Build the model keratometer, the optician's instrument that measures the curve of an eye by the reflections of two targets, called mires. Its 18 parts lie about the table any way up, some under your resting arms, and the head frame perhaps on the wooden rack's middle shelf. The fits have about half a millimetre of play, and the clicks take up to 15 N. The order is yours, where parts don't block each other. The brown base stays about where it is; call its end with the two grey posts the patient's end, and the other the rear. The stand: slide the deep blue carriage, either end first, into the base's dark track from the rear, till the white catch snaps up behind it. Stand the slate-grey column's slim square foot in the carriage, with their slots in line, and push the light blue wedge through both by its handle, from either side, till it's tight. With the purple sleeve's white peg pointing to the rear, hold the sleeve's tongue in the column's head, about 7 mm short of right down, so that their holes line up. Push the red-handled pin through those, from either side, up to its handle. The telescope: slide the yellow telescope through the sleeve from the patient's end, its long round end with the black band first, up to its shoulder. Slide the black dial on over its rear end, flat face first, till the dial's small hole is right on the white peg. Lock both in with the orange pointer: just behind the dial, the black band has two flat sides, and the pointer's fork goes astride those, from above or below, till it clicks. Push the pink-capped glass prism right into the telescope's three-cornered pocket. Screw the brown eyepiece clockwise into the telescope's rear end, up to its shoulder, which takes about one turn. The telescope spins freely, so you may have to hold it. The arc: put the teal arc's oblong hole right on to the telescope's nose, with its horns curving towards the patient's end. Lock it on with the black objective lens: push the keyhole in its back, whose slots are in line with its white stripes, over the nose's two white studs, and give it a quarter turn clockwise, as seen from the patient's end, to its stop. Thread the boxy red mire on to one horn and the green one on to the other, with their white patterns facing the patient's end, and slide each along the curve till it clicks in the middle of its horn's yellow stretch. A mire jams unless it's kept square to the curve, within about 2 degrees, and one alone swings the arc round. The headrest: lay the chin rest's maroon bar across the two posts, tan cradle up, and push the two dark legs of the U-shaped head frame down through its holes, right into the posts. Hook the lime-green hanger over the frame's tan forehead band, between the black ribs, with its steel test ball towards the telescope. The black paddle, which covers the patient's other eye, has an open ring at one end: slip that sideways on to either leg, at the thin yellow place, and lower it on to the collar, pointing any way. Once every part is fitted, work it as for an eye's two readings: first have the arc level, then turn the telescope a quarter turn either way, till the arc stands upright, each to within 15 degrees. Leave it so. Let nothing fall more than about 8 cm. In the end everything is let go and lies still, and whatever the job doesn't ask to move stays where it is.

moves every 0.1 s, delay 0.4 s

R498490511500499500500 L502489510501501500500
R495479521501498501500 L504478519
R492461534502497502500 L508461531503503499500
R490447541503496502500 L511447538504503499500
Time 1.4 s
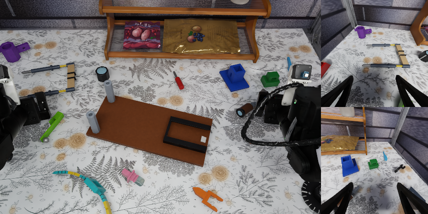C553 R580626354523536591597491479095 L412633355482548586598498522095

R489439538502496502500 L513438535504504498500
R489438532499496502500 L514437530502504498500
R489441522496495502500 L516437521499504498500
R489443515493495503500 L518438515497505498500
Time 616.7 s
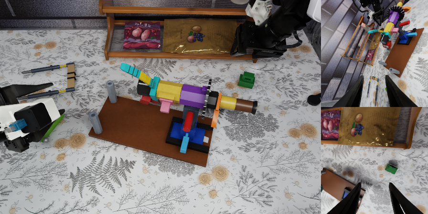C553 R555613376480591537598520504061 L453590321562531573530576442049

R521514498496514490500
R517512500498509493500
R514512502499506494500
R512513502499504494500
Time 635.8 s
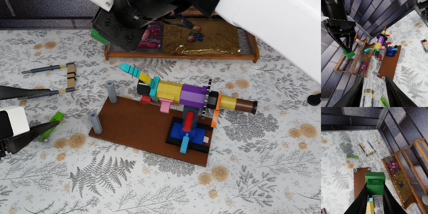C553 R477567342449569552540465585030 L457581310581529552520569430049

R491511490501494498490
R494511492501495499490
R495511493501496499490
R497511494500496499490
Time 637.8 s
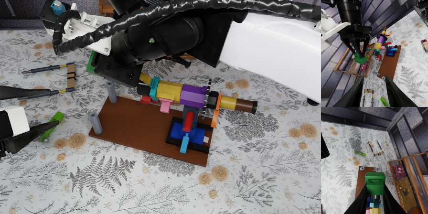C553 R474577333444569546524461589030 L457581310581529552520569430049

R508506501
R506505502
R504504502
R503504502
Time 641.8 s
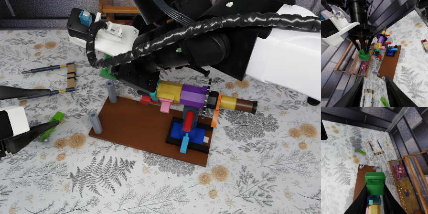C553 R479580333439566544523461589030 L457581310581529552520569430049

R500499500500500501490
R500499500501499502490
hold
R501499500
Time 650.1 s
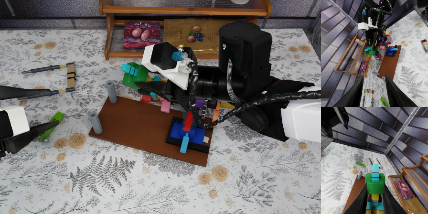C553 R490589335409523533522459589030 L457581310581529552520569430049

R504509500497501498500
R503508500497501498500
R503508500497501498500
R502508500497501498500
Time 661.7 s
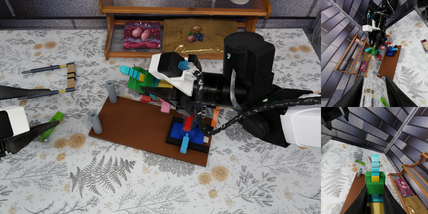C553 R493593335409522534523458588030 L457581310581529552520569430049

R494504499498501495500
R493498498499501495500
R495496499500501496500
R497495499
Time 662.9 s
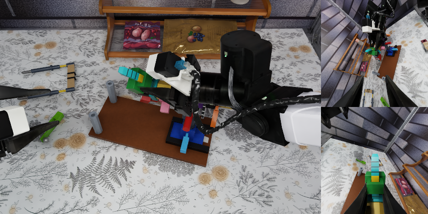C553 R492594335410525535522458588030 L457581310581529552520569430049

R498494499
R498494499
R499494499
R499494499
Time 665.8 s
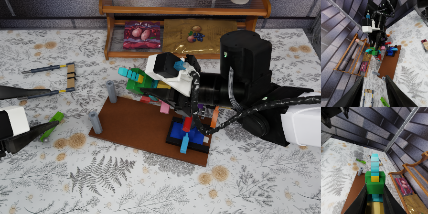C553 R492594335410525535522458588030 L457581310581529552520569430049

R498501502500504497500
R496495501501504496500
R497495501501503497500
R498495500501502498500
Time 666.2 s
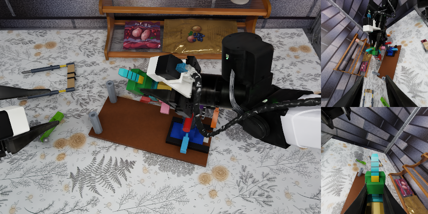C553 R492594334409524534522457588030 L457581310581529552520569430049

R498495500
R497495500
R497495500
R497495500
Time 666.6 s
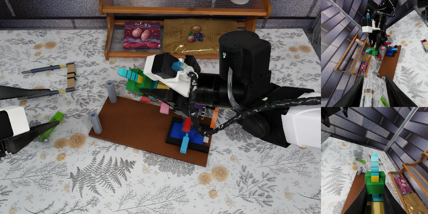C553 R492594335411527536523458588030 L457581310581529552520569430049

R498495500
R498495500
R498495500
R498495500
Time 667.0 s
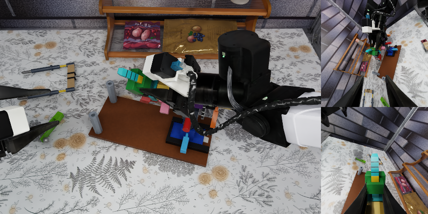C553 R492594335411528537523458588030 L457581310581529552520569430049

R498495500
R498495500
R498495500
R499495500
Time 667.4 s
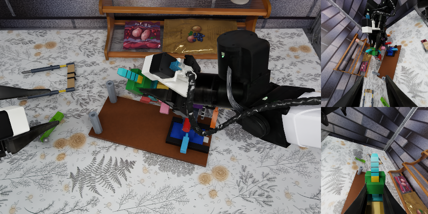C553 R492594335412528538524458587030 L457581310581529552520569430049

R499495500
R499495500
R499495500
R499495500
R499495500
R499496500
R499496500
R500497500504498502500
R501499500505496504500
R502503501504496503500
R505510502501498502500
R508517505
R506516504499503497500
R505515504498504495500
R503509503498505494500
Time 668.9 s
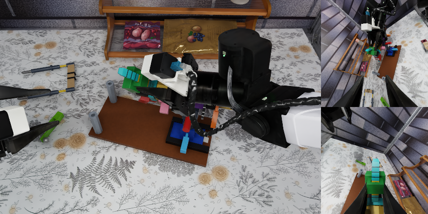C553 R491591333409524535521455587030 L457581310581529552520569430049

R501504503499505494500
R502503503499505495500
R503503502499504496500
R503503502500503497500
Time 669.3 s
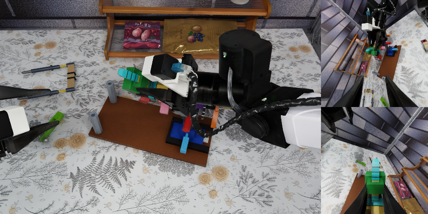C553 R491591333409524534521454587030 L457581310581529552520569430049

R504504503500503498500
R504504503500502498500
R504504503500502498500
R504504503499502498500
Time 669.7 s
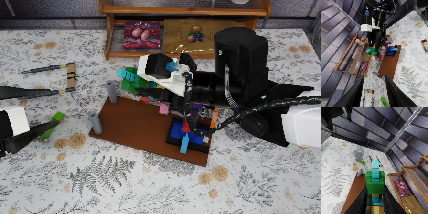C553 R490591333411527536521454586030 L457581310581529552520569430049

R504504503499502498500
R503504503
R503504503
R503504503
R503504502
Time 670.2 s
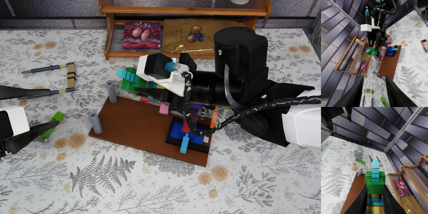C553 R490591333411528536521454586030 L457581310581529552520569430049

R503504502
R503503502
R503504502
R502504502
R502504502
R502504501
R501503501
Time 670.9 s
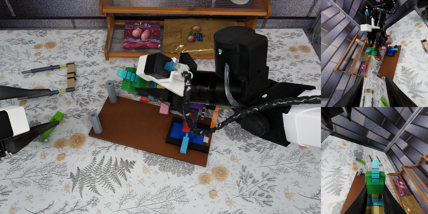C553 R490591333411528536521454586030 L457581310581529552520569430049

R501503501
R501503500
R501503500
R500503500
R500503500
R500503500
R500503500
R500503499
R500503499
R500503500
R501503500
R500503500
R500503500
R500502499
R500502500
R499499500500501498500
R498495499500502495500
R498491500501500498500
R498488499502498502500
R500492500502497505500
R501496500502497505500
R501498500502497505500
R502501500502497505500
R502501500501498504500
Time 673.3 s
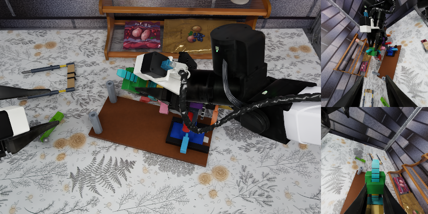C553 R490592334413532538520454586030 L457581310581529552520569430049

R501501501501498504500
R501499501501498504500
R502502502501498504500
R503505503500499503500
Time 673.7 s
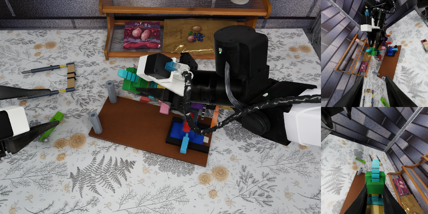C553 R491592333411529536520453586030 L457581310581529552520569430049

R502506503499499503500
R502505502
R501504501
R501504501
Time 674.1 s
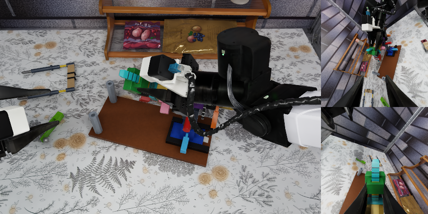C553 R491592333410527535520453586030 L457581310581529552520569430049

R501504501
R501504501
R501503501
R500502501
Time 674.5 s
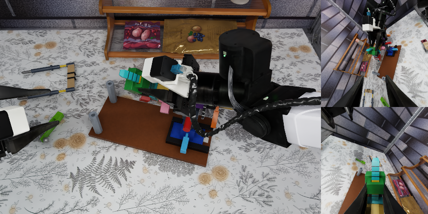C553 R492592334410526535520452586030 L457581310581529552520569430049

hold
hold
hold
hold
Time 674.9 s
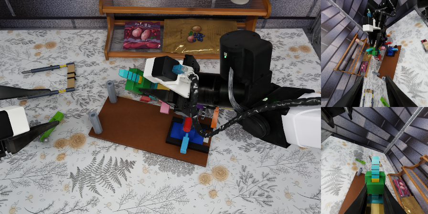C553 R492593334410525535520453586030 L457581310581529552520569430049

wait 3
R500501500500500500520 L507504501493501500507
R500500500500500500520 L514509503485502500507
R500500500501500500512 L521514503478502501505
R500497499 L522514505476500502500
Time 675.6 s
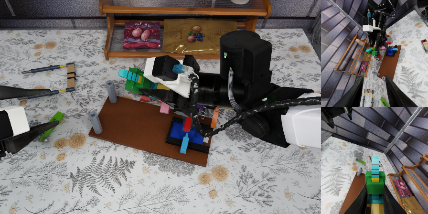C553 R492593334410525535520454586030 L457581310581529552520569430049

R502497499 L522514502476498504500
R503496498 L522514501476497505500
R505495498 L524516499476496508500
R506494497 L524516498476496509500
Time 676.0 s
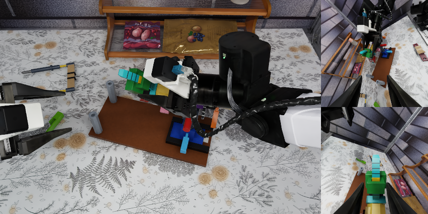C553 R492594334410525534520455587049 L463585310583536542515558420056

R506492497 L525519495477495512500
R507492496 L525521493478494513500
R506491496 L526522489479494516500
R506490495 L525523487481494517500
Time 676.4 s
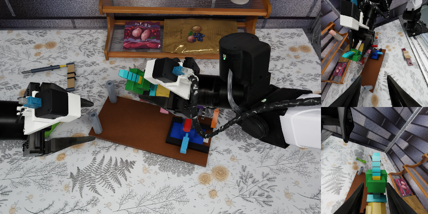C553 R492595334410526534520455587049 L472591309582550527509536407057

R504489495 L515515493487493513500
R504489495502499500500 L514516491490493514500
R504489495 L516517489490493515500
R504489496 L517514489492495514500
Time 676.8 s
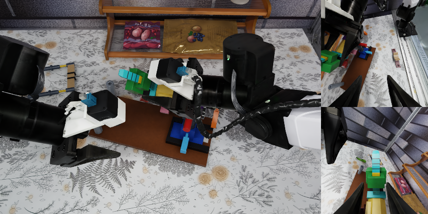C553 R494595334410526535521455587049 L483599304574566512504514401057

R504487497502499501500 L517517487493495515500
R504486496 L516518484495494517500
R504485496 L517517484496495516500
R504483496502499501500 L517519482498494517500
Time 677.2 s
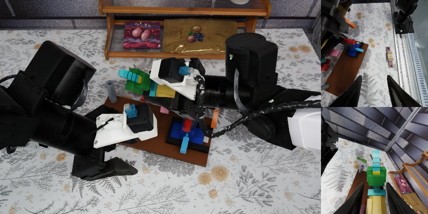C553 R495594333410527535521456588049 L489605298564577503503502400057

R504483497 L515521483500494517500
R503482497501499501500 L516522481501494517500
R503479498500499501500 L515525481503494516500
R503476499 L514527482505494515500
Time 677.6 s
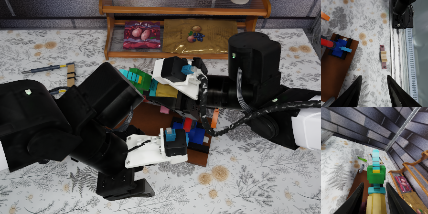C553 R496594333410528535521457588049 L495611291552585498503496400057

R504474499500499502500 L513526484506494514500
R503469499498499503500 L514529492505495509500
R503465498496499503500 L515532500505495505500
R501455501492498504500 L511522505505495502500
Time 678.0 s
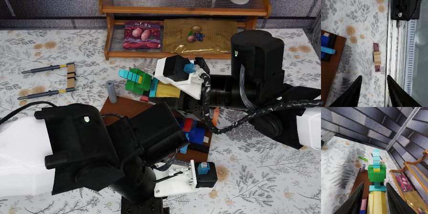C553 R497593332411530533520459589049 L502620282535594497504495400057

R499449503490498504500 L506514506504496501500
R495446507487497505500 L502506505503497500500
R490453510484497505500 L500504504503498501500
R491473508484497503500 L499505503
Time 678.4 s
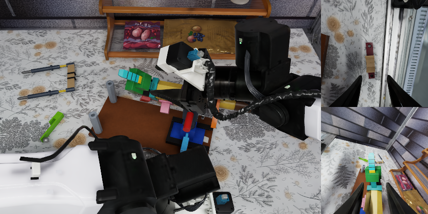C553 R498589333411531532520464591049 L506630276525597499506497400057

R488485514482497502500 L498505503
R484488520480496502500 L498505502
R485486520484496503500 L498504501
R485496522483497503500 L498503500
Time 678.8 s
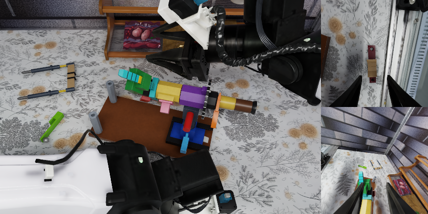C553 R496571338408528529521472594049 L507631277526597501508499400057

R486507521481496502500
R486508522482497502500
R488517521481497500500
R491522518481498500500
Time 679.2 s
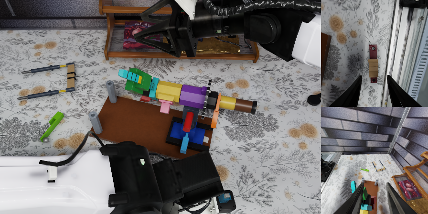C553 R491569345407530522520489597049 L507632278525597503509501400057

R492520516483498500500
R495526515482498499500
R497529514482498499500
R498527512483498499500
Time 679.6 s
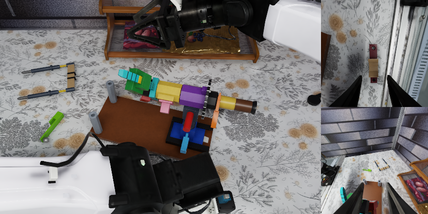C553 R487575354407534515519508598049 L506632278524597504509501400057

R499528509483498499500
R500525507484499499500
R500522505485499500500
R500515503488499500500
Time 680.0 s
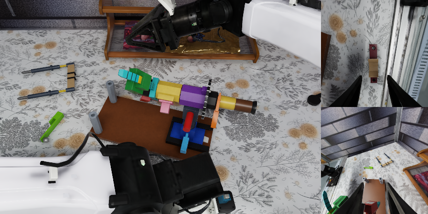C553 R485586360408539508519526595049 L506632278524597504509501400057

R500511503490498501500
R500507502491498501500
R501505502492498502500
R501505501493499501500
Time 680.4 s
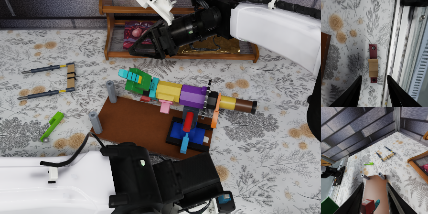C553 R486596363409542503521539590049 L506632278524597504509501400057

R500504500494499501500
R499503501495499501500
R499502501495498502500
R500503502495498502500
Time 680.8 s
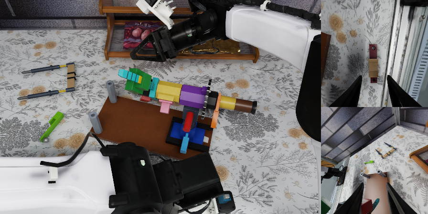C553 R486602364410543499522548585049 L506632278524597504509501400057

R500501501496498502500
R500498500497498502500
R498495499
R498493499
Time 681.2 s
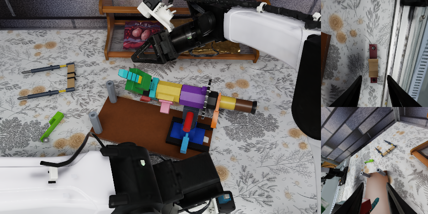C553 R487605365410544497523553582049 L506632278524597504509501400057

R498494499
R498495499
R498496500
R499498500
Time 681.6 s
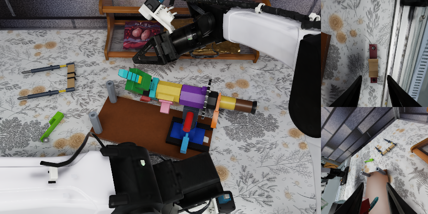C553 R487606365410544496523555580049 L506632278524597504509501400057

hold
hold
hold
hold
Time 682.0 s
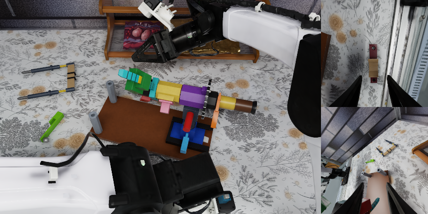C553 R487605365409542495521556580049 L506632278524597504509501400057

hold
L506508502499500497500
L511515503499500495500
L512516504499500495500
L512515503499500495500
L512511503499500495500
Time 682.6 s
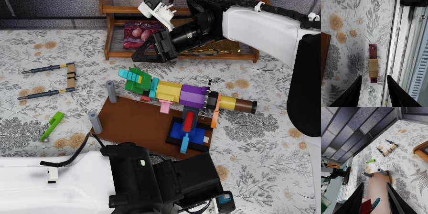C553 R486605365409542494520556580049 L506632278524597504509501400057

L510511502499500496500
L508510502499500497500
L506508501498500497500
L505507500
